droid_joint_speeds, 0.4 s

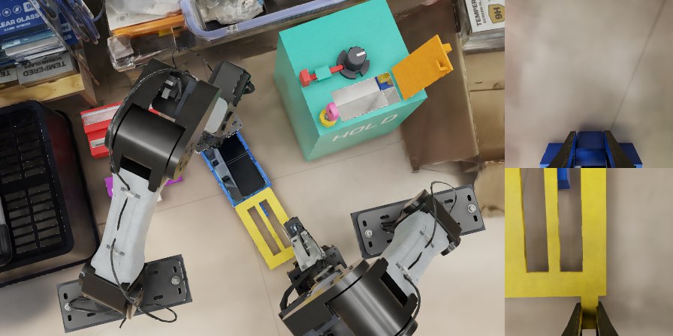R joints 115 130 25 14 20 99, -21 -67 22, 33 12 -94, 29 -96 -2, 14. L joints -39 136 58 -6 -7 -57, 277 52 20, 15 4 -99, 31 -95 1, 27. Camera -8 36 1157, 16 -4 -99, -23 -97 0

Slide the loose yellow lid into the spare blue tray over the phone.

[-0.17, 0.01, -0.02, 0.09, -0.07, -0.18, 1.00, 0.00, 0.01, -0.01, 0.02, 0.00, 0.02, 1.00]
